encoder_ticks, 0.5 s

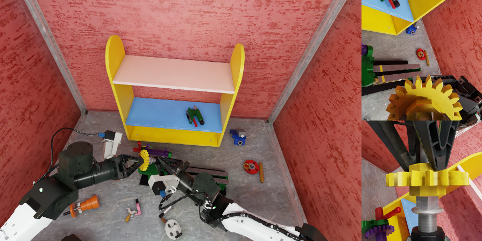R joints 52 75 38 40 -1 -57, 259 34 299, 60 80 5, 40 -35 84, 27. L joints -28 53 58 -30 25 -44, 237 99 333, 54 -76 -37, -29 -58 76, 29. Camera -60 -33 882, 66 0 -75, 4 -100 3
2638,2903,2483,2503,2031,1396,27,1730,2646,2712,1710,2327,1545,29

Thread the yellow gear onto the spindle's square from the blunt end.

2639,2902,2484,2502,2024,1394,0,1711,2655,2697,1740,2323,1533,0
